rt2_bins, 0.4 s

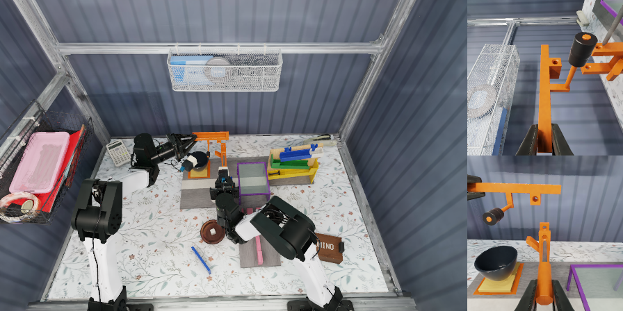R 431 -13 143, 100 2 -1, 2 -100 1, 13. L 537 98 227, 53 -85 1, 4 1 -100, 12. Camera -113 -45 925, 63 0 -78, -2 -100 -1

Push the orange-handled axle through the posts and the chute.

0 120 130 120 124 131 132 255 127 126 118 128 133 129 255
